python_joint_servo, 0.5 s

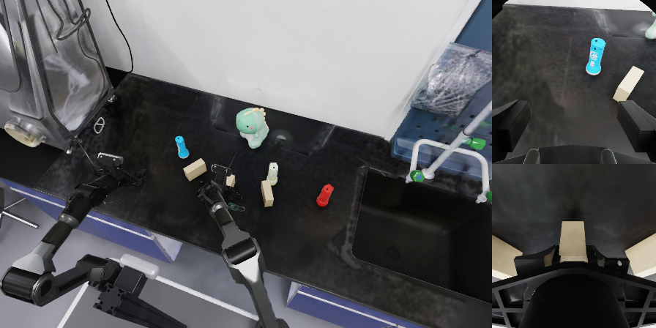R joints 46 133 -108 -27 51 60, 429 39 71, 50 2 -86, -1 100 2, 29. L joints 6 60 -44 0 26 0, 316 337 232, 79 8 -61, 11 -99 1, 85. Camera -68 -240 1154, 50 19 -84, 35 -94 0
right.servo_j([0.811, 2.315, -1.890, -0.464, 0.889, 1.047])
right.gripper.move(0.029)
left.servo_j([0.100, 1.055, -0.759, -0.001, 0.451, -0.005])
left.gripper.move(0.085)

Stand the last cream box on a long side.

right.servo_j([0.813, 2.321, -1.871, -0.480, 0.876, 1.063])
right.gripper.move(0.018)
left.gripper.move(0.086)
